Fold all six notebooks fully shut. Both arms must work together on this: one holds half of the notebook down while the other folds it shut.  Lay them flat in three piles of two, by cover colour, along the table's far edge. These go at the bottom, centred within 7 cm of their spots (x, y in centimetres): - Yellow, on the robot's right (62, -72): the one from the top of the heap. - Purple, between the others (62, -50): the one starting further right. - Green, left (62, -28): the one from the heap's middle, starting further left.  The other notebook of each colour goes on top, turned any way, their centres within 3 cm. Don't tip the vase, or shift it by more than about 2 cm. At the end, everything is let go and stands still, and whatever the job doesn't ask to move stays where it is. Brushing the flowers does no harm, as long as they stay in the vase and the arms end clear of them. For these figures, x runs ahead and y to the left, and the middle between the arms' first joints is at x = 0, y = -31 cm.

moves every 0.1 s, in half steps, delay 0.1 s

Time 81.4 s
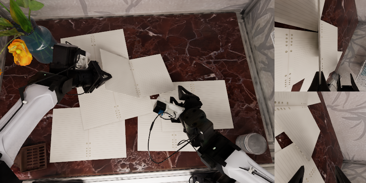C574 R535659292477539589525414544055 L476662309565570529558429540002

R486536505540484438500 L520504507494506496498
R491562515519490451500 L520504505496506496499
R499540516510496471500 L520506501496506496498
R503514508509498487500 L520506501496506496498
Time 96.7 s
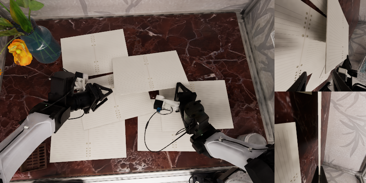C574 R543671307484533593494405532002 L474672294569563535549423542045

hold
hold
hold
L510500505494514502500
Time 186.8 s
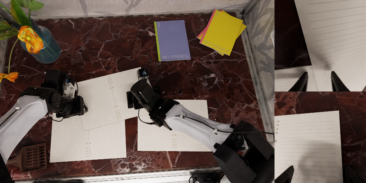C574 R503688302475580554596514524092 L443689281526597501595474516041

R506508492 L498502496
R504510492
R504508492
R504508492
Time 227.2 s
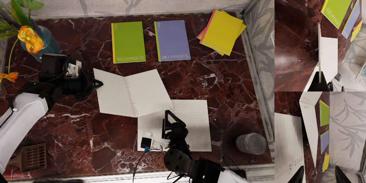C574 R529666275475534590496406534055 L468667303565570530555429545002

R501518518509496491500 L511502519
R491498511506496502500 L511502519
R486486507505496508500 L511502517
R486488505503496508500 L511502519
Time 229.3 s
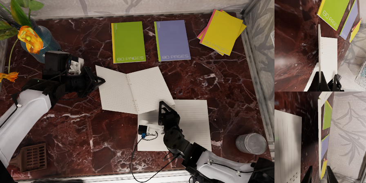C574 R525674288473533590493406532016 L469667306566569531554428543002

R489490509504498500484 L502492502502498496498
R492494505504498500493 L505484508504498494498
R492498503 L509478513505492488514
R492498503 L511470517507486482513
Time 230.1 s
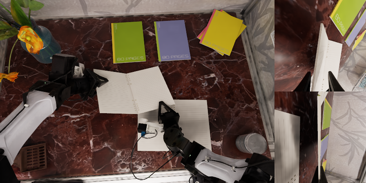C574 R525674288473531591493405531002 L472672307558575533550436558040

R492496501 L596376592539482492526
R492496501 L605374587541484491516
R492496501 L609390577541488489514
R492496501 L614406567539490488507
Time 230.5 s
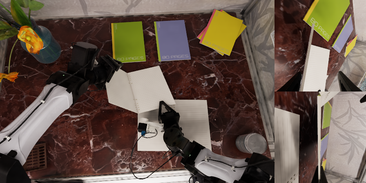C574 R526674289474531591492405530002 L486662318550573547547432555068

R492496501 L617424555537492484500
R488496499 L629438546537496482500
R482496497498492504499 L634458528535502480500
R500500500500500500499 L500500500500500500500
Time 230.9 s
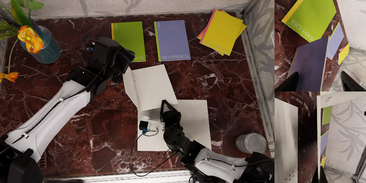C574 R528674290479531593491405530002 L493659324542571557544429555075

L500500500500500500500
L484500493496506498500
L495500490496508498500
L495500490496508498500
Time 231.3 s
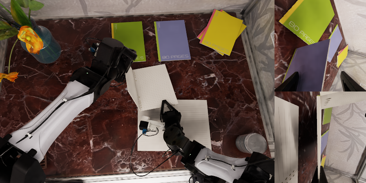C574 R528674290479531593491405530002 L494659325540570559543429556073

L497500490496508498500
L497500490496508498500
L503478480502532496500
L510456469506556492500
L510452465508564495500
L514446465512564493500
L524448461509558489500
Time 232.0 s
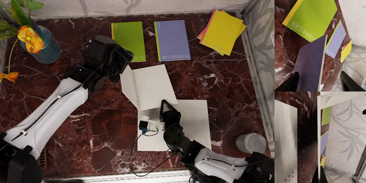C574 R527673290478531592492405530002 L490661322547573550552432551073

R506504498 L529448460503554482500
R508504499 L545438479496540472500
R508504501 L562428502490528463500
R512504501500506494499 L588414540510508465500
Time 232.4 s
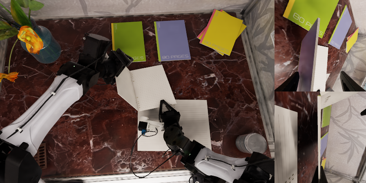C574 R526673290476531592493405530002 L491662319554575537557434550073

R512504501500504494499 L610402563532496466500
R506504498 L627406556546488467500
R500504498 L643414547556486465500
R494504496 L647440519550494469500
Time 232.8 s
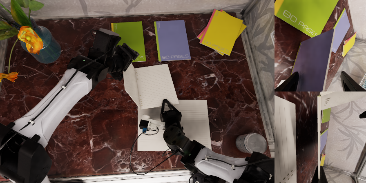C574 R530673290482530594491405529002 L498660325550573547549431553075

R488504495498492504499 L649472489540506472500
R500500500500500500499 L500500500500500500506
L500500500500500500500
L500498494496508500500
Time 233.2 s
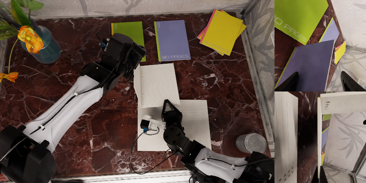C574 R530674290483531594489405529002 L502658328545568558544427552073

L502498494496510500500
L502500494496510500500
L504498492498510498500
L504498492498510498500
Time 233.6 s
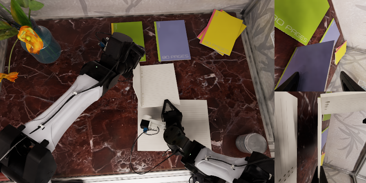C574 R530674290483531594489405529002 L502658328544569558544427553072

L504498492498510498514
L500488496498510498500
L498476500500510498494
L496462508504510496487
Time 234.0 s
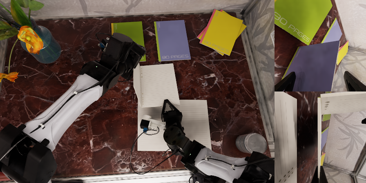C574 R530674290483531594490405529002 L501660328544571556545429554081

L495454510504510496492
L499454508504510496500
R504502500 L503448510508508495500
R506504498 L507446512510508493500
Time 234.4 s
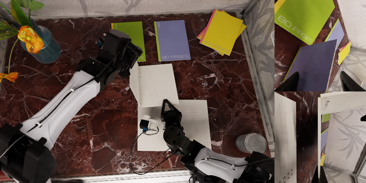C574 R529673290481530593491405529002 L498659327543574552547432557073

R508504499 L509446513513506491500
R510504499500502494499 L511446513515510489500
R510504499500502494499 L511446511515514487500
R510504499500502494499 L510446505513524485500
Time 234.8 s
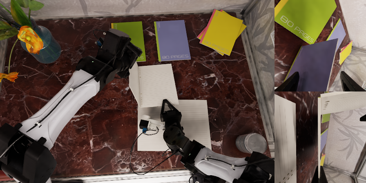C574 R529673290481530593491405529002 L498659327543574551548433557073

R510504499500502494499 L508446501513532481500
R510504499 L508446493513540477500
R510504499 L509446487514548475500
R510506499 L513440481514554473500
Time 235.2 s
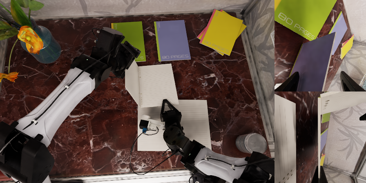C574 R529673290481530593490405529002 L497661325553574542552433553073

R510506499 L517434477516558471500
R510506499 L519436477516554471500
R508506499 L521438479516552471500
R508506501 L521438487518542473500
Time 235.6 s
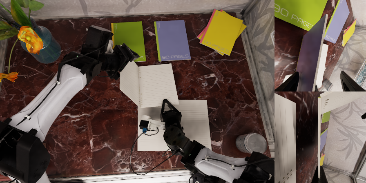C574 R529673290481530593490405528002 L496661320567570527556430544073

R508506501 L520432495520534475500
R506506500 L518428503521524479500
R506506500 L517426509521518481500
R504506500 L517426515523514483500
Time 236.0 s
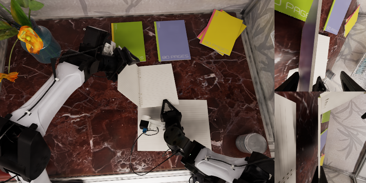C574 R529673290481530593490405528002 L497661318572567519557428539073

R504506500 L515430517521510483500
R504506500 L513430517521508483500
R504506500 L511438517521506485500
R504506500 L507448514519504489500
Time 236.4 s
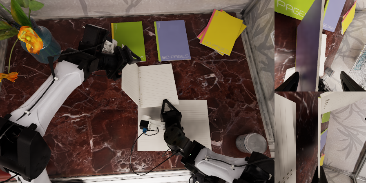C574 R529673290481530593490405528002 L498658319575563518555424535073

R504504500 L505458510514502493500
R504504500 L502464506510500497500
R504504498 L500470504508500499500
R504504498 L498478502
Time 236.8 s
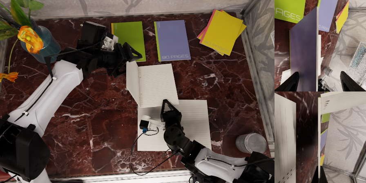C574 R529673290481530593490405528002 L499654320577560520553421530073

R504504498 L498492500
R504504498 L498504498
R504504498 L498510498
R504504500 L498512498
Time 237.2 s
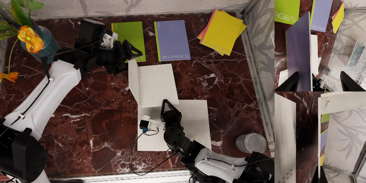C574 R529673290481530593490405528002 L499652320578559522553420528073

R504504500 L498510498
R502504498 L498510498
R502504498 L498510498
R502504498 L498510498
R504504500 L498510498
R504504498 L498510498
R504504500 L511494513502484502500
R502504498 L526480526506468500500
R502504498 L554480527506470496500
R502504498 L581482523506478492500
R502504500 L593478526511480489500
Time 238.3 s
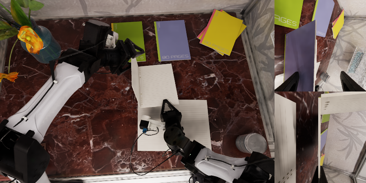C574 R529673290481530593490405528002 L504651322574560530551421532073

L592480538517476487500
L588498538521468487500
L582518529521462489500
L573546511514464495500
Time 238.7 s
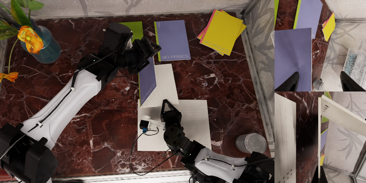C574 R529673290481530593490405528002 L518647324573553543545415529073

L564568496510468499500
L547582481500480506500
L532594468491490511500
L499528480492498507500
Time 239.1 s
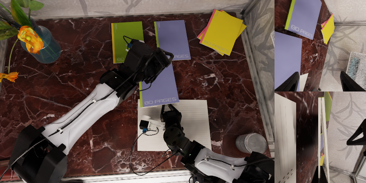C574 R529673290481530594490405528002 L528656318569554549545416530073

L472464494494504500500
R498498500 L437440490498504498500
R498496500 L413420479502506494500
R494468504506494502499 L400418458506508494500
